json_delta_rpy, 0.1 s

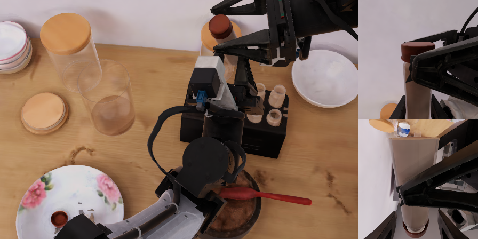R 404 -69 373, 13 96 -26, -99 9 -15, 54. L 409 -90 314, 90 -27 36, -38 -87 32, 29. Camera 41 42 799, 48 -7 -88, -14 -99 0

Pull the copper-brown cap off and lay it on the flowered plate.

{"right": {"rotation": {"roll": -0.1, "pitch": 0.1, "yaw": 0.2}}, "left": {"position": {"x": 0.0, "y": 0.1, "z": 0.3}, "grip": 0.15}}
